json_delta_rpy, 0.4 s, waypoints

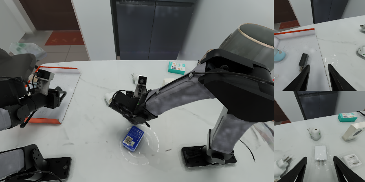R 277 -67 63, 86 -19 -47, -24 -97 -5, 68. L 297 300 77, 78 -27 -56, -32 -95 0, 49. Camera -84 -2 563, 60 -8 -79, -9 -100 4

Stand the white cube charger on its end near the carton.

{"right": {"position": {"x": -2.5, "y": -3.3, "z": 2.9}, "rotation": {"roll": -4.1, "pitch": -1.0, "yaw": -0.9}, "grip": 0.73}, "left": {"position": {"x": 15.1, "y": 58.9, "z": -4.0}, "rotation": {"roll": -1.3, "pitch": -3.1, "yaw": -7.4}}}
